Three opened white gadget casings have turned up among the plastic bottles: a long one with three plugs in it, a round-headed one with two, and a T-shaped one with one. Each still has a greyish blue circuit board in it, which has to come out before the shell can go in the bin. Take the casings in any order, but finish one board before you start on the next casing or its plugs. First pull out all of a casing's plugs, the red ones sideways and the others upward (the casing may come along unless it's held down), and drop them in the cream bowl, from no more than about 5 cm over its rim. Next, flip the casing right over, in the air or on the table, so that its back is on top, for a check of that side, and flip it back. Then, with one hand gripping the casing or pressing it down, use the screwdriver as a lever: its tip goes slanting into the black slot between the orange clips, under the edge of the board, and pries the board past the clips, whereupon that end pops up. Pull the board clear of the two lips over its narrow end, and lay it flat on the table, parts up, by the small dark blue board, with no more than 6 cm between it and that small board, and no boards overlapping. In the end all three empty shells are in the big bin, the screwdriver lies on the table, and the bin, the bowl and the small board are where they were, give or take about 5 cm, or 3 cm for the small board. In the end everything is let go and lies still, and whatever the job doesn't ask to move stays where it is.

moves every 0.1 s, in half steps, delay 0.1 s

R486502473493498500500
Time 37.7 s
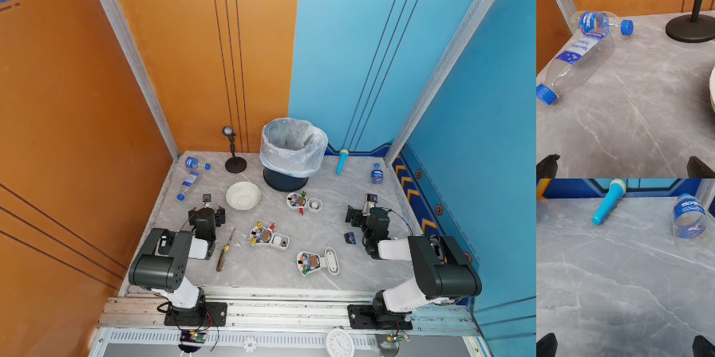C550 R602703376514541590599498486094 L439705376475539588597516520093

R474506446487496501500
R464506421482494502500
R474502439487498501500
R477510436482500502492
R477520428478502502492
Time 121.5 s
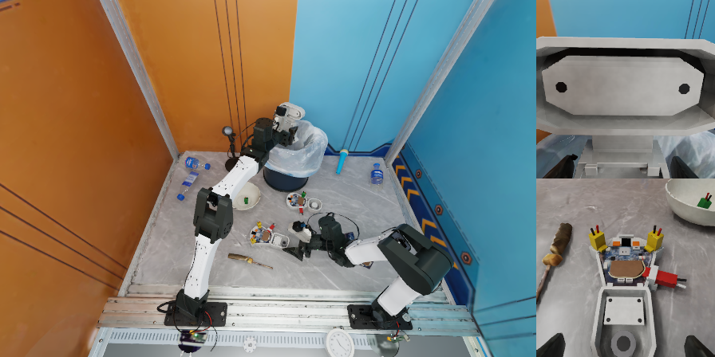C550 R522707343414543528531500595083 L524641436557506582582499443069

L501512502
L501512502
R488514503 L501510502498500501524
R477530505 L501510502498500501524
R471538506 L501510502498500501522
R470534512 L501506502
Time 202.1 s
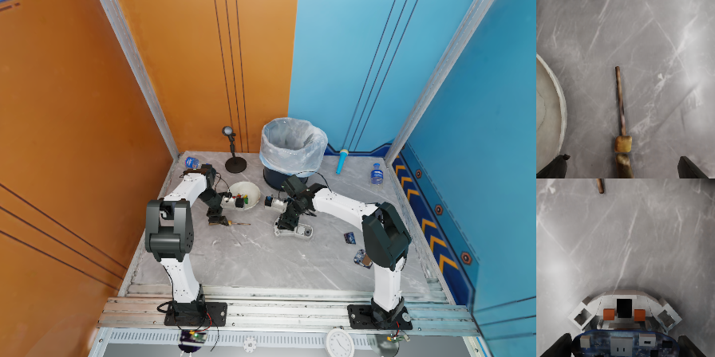C550 R518705363461591511527500596072 L466703365544590496486502401080

R583482517500502493500 L583500494502500511500
R588488509500500493500 L576496498505496511500
R588496505499498491500 L571496501505494511500
R589502504496496490500 L575494503505494511500
R589502507498496489500 L577494507507494512500
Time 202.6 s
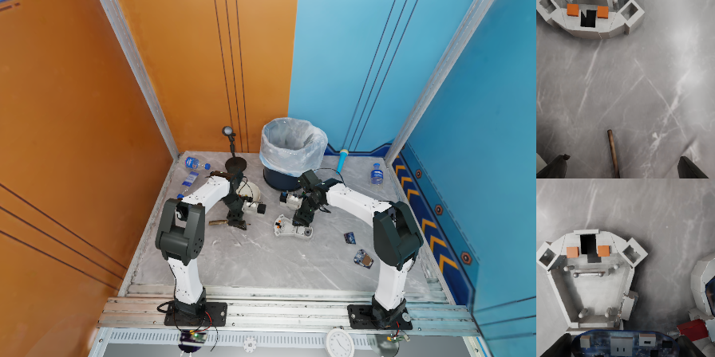C550 R535705367466593510532501595072 L485705361538592492479500402080

R590502506498496489500 L577492511507494512500
R591502503499496491500 L579496515507494512500
R589500504499496491500 L579502515505494511500
R589502504498496489500 L578504513505494511500
R588502505498496489500 L580502512505494511500
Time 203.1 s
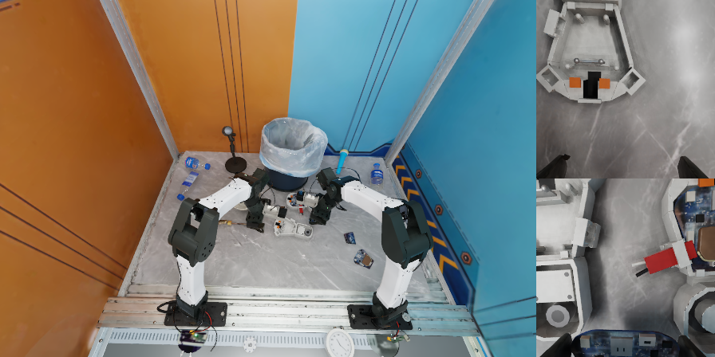C550 R553707370472595510535501594072 L502704358531595493476500403080

R589504504496494490500 L582500511506494513500
R590504501496494490500 L580500507506494513500
R592506500494494490500 L574502506503494512500
R589510499494494490500 L568504503503494512500
R584510500494494490500 L562504506503494512500
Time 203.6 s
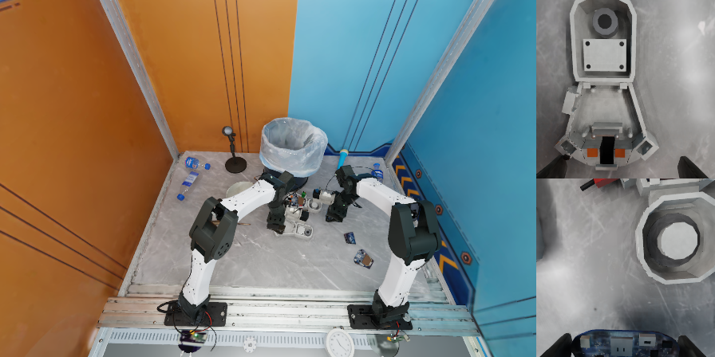C550 R571708373477597510537500593072 L520704358526596494474501403080

R557510498495494491500 L539502506502494511500
R541518498493494493500 L536502506502494511500
R529526498494494494500 L534502505502494511500
R525532499492494495500 L539502506502496508500
R522530498493496497500 L530504503502496508500
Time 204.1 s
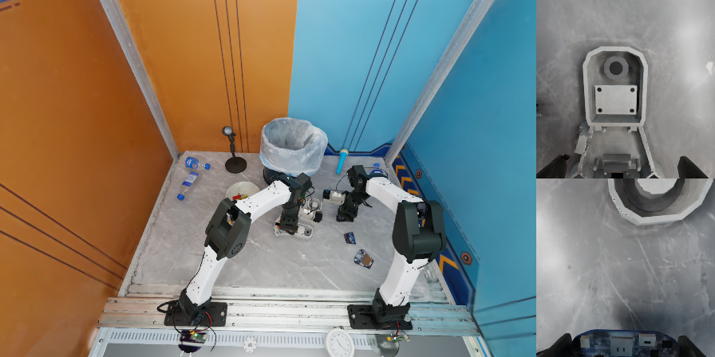C550 R581709374481598509536498593072 L530705357521598495474501403080

R517534497493496497500 L522502501500496507500
R510536496494496499500 L518500506501496506500
R505540492494496499500 L517500508503496505500
R504542491493498500500 L516502507503498505500
R505540492493498500500 L515504505501498506500
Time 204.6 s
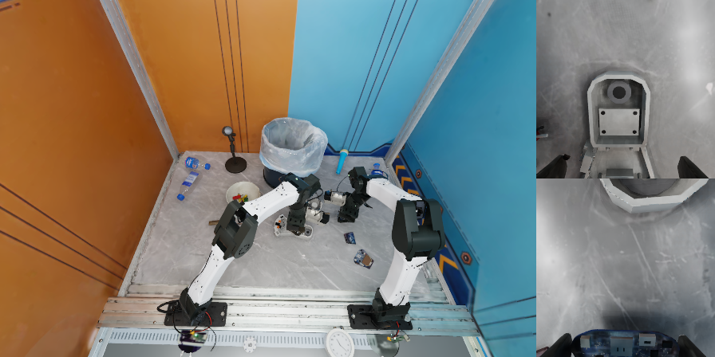C550 R583712374482598509536498593072 L535705356519598495474500404080

R504532495493498500500 L511504507
R505526492493498500500 L511504507
R504522491493498500500 L511502507
R504520491493498500500 L510502508
R505520490493498500500 L507502507
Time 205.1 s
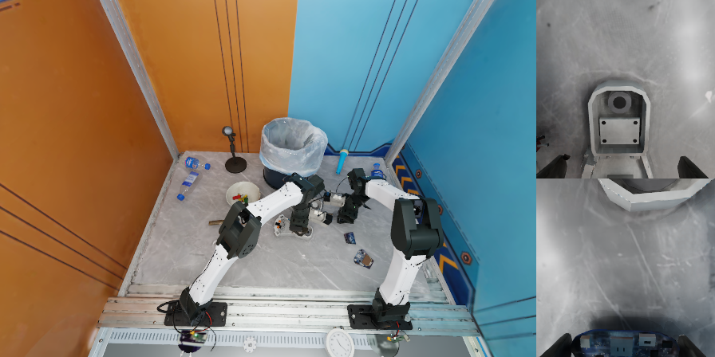C550 R583714375482598509536498593072 L538705356518598495473500404080

R504520488493498500500 L502502508
R504518488493498500500 L504504510
R502512492 L504502510
R501504497 L504504510
L502502508
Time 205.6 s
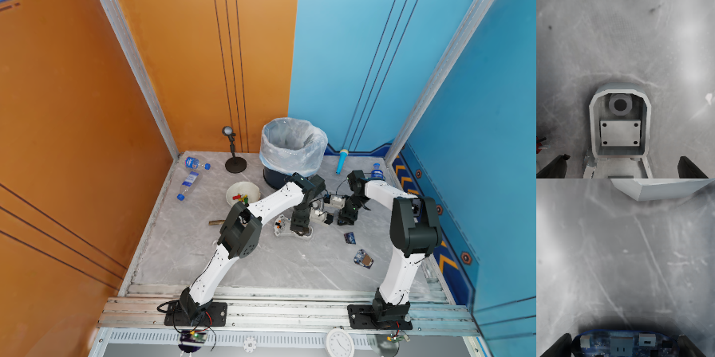C550 R584717374482598506535500594072 L538705356517598495474500403080

L500502504
hold
hold
hold
R498498501500500500515 L511514495
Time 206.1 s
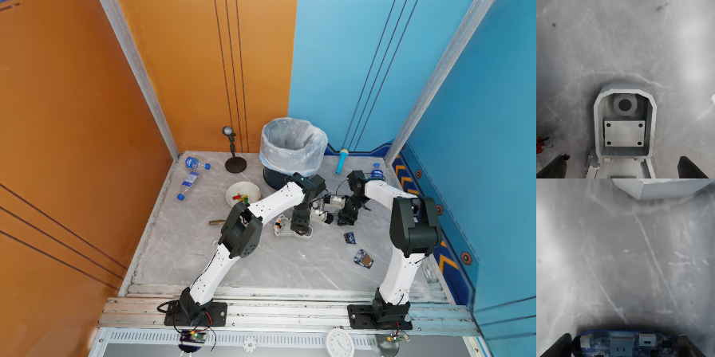C550 R584717374482598506535500594072 L538705357516599496475500403080

R498498501500500500515 L521530492
R498498501500500500510 L521548492
L516560495
L507568500
L507568503
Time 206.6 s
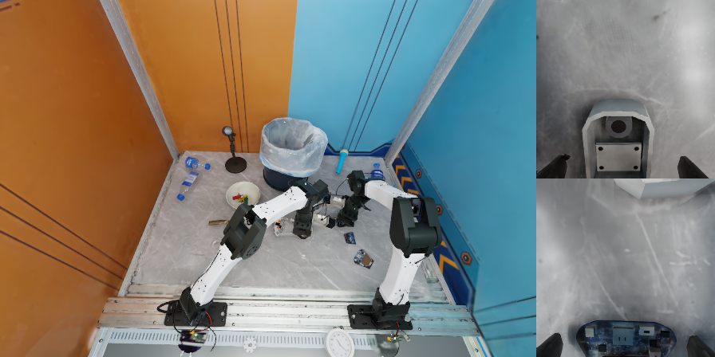C550 R584717373482598506535501594086 L541711355516599495474499403080

L506550506
L506530506
L505514504
L502508503
L500510500
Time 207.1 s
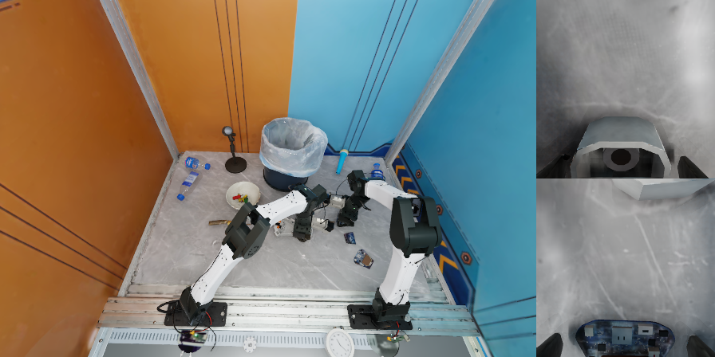C550 R584717374482598506535500594086 L542717356516599496475500403080

L499510498
L497508499
L499504498
L500502500500500500460
L500502500500500500460
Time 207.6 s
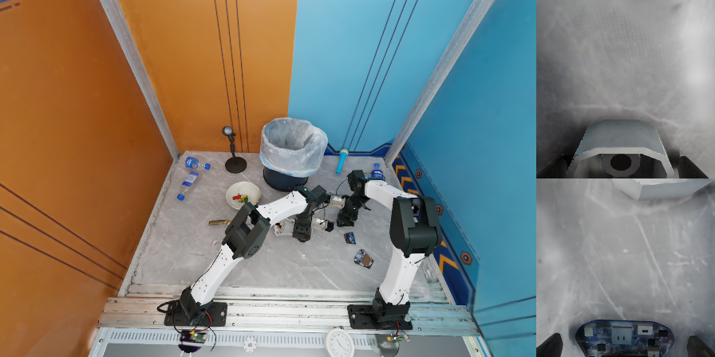C550 R584717374482598506535500594086 L542718356516599496475500403070

L499502498500500500460
L498502497498500501460
L496502498498500501460
L496500498498500501460
hold
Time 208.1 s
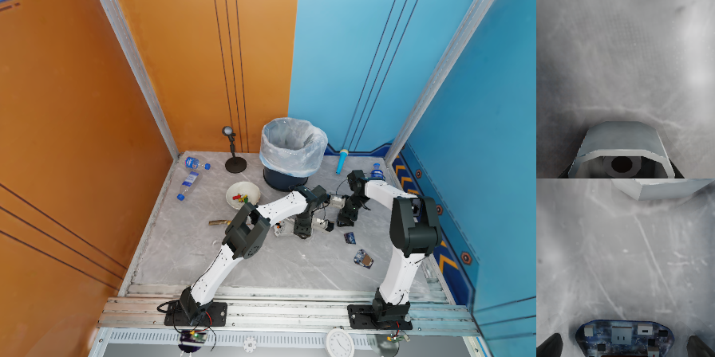C550 R584717374482598506535500594086 L542718356517599496475501403054

hold
R497470502504500510500
R491440505507500519500
R490434506508498521500
R482438509512498528500 L499472498
R471444511515496533500 L499444498
R463456513516494537500 L498416501504496491490
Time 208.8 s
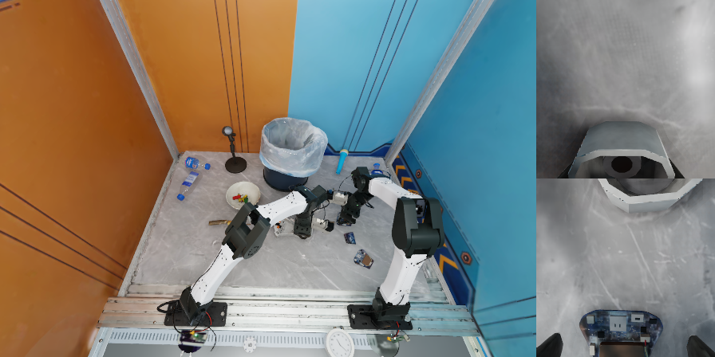C550 R583712375474596508535502593086 L541718355516599496475500403054

R460464515517494539500 L504392510509492480490
R461468517519494538500 L504378510511488472490
R458474519521496541500 L500358523515486463490
R457478517520496544500 L498348539518482456490
R460480515517496539500 L497368544517484459490
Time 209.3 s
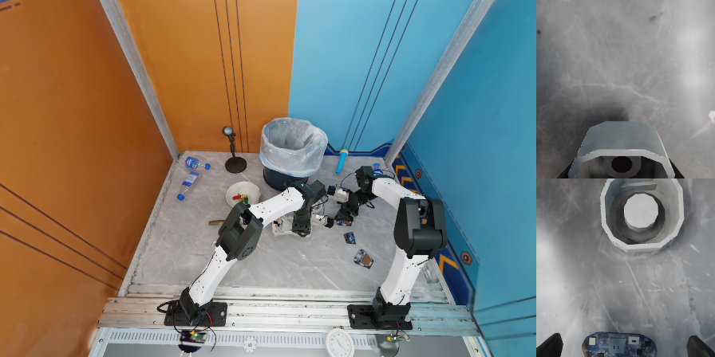C550 R578709377456589513534504594086 L539707355521598497479502402054

R459478518519494538500 L494378548518484461490
R459480518520494540500 L496384547518486461490
R462486514517494539500 L497382544519486458490
R462490514515496540500 L495370550521486454490
R461490517514496543500 L495360553523484453490
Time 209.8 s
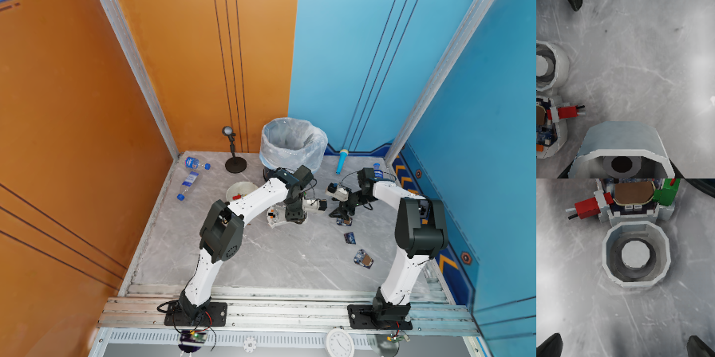C550 R573707381440577519532502595086 L534693362536593505491509401054

R462494514513496541500 L497360553525486452490
R463494513512496542500 L496360551525486452490
R463490513512498539500 L495360550525486452490
R466488514512498539500 L494360548526486454490
R470486512510498536500 L494356551526486454490
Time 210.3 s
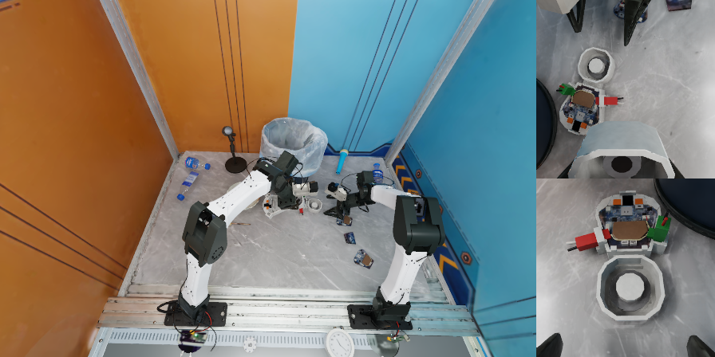C550 R568708384426563523531501595086 L529679370551584516504516401054

R471486511510496536500 L493350549526486451490
R474486507508496533500 L493352549527488453490
R476488503509496530500 L491346550531488451490
R478488502507498526500 L490340548531488451490
R479488501506498525500 L491340546532488452490
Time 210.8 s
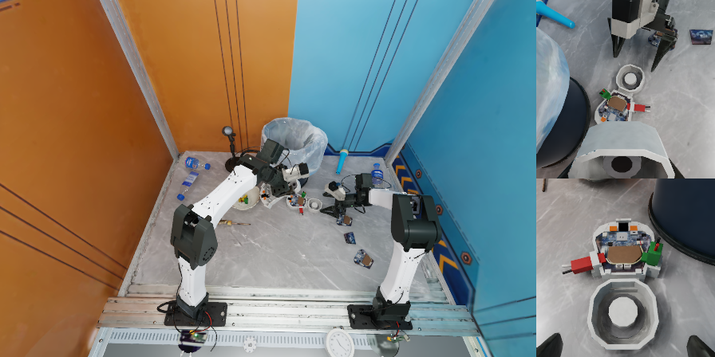C550 R564708387418551526530500595086 L525666378563573527519519404054

R483490499505498520500 L488336545533488451490
R486492497503496517500 L497356533531492460490
R489492493502496515500 L494346532533492459490
R489492493501496513500 L494344532533492459490
R490492492501496513500 L494356525534494463490
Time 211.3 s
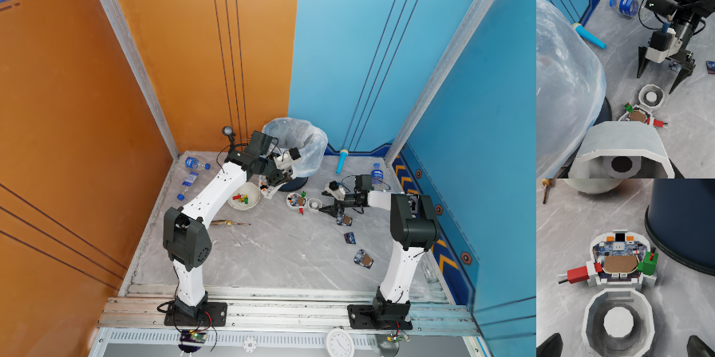C550 R563708388415545527531500595086 L521656385570562536531519407054

R489494490500496512500 L488340531537492461490
R492496491501498509500 L494350520536496466490
R494498494 L488336526537494461490
R498498497 L493346519537496465490
R500496500 L496352512538498470490
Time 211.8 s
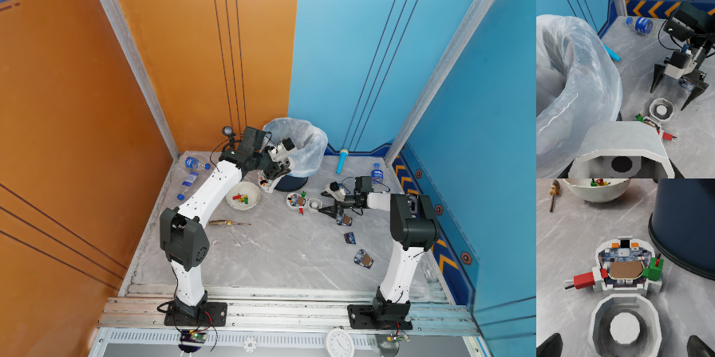C550 R562707387413541527530501595086 L519650390573554542539517410054

L492340514539496469490
L495348510539498471490
L495352508538500474490
L488336515541496468490
L488344512539496469490
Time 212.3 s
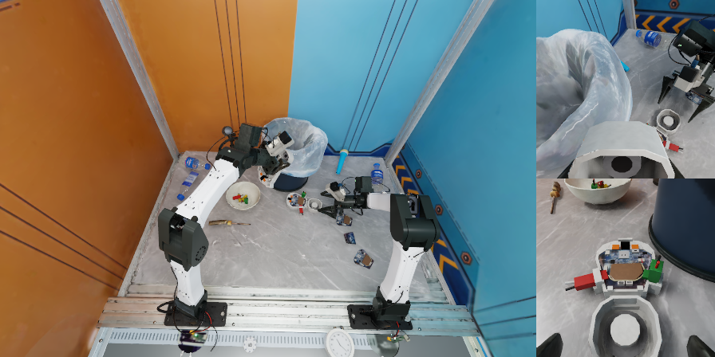C550 R562707387412540527530501596086 L518646393574549546544516412054

L491352508539498471490
L485334514541494468490
L488340507541498470490
L489346505540498473490
L486338508543496471490
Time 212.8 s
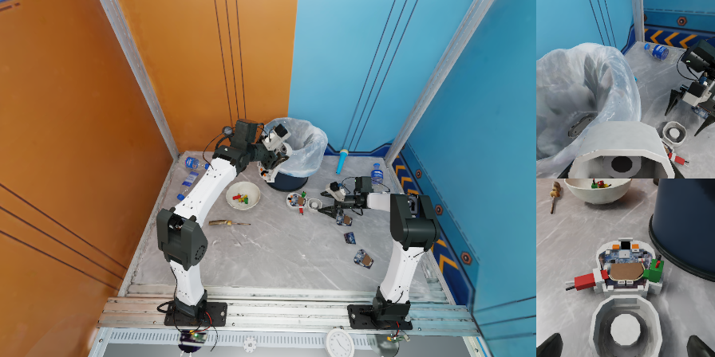C550 R562707387412540527530501596086 L516640396575542550549515414054

L490350504540498473490
L491354501539498476490
L485338514544494468490
L487344510543496471490
L488350507543496474490
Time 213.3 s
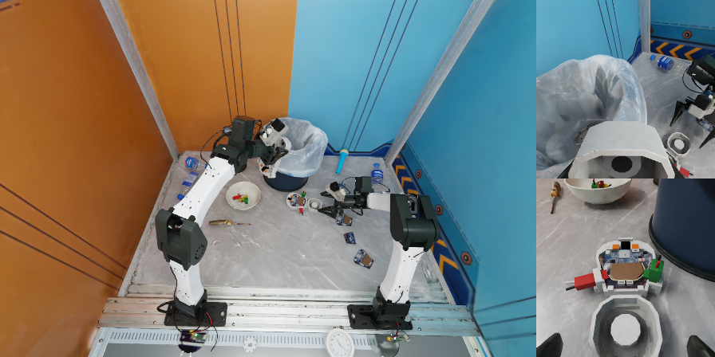C550 R562707387412540527530501596086 L515636399576536554553514416054

L484338517544492468490
L487348510542494472490
L488356507541496475490
L486364508537496477490
L489356528539490469490
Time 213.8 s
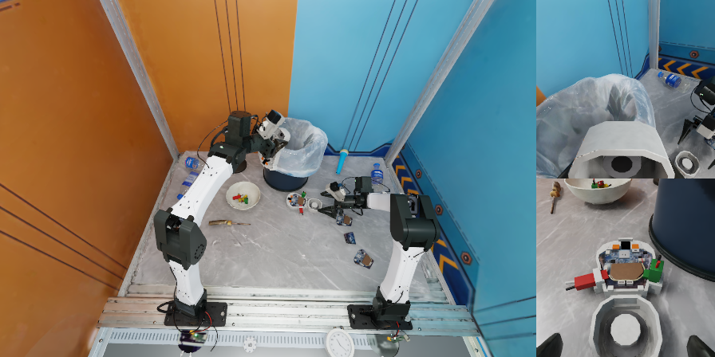C550 R562707387412540527530501596086 L514629402576528558557513419054

L489342551545484458490
L491356546544486464490
L488378531539488471490
L492380540539484469490
L499370559543480459490
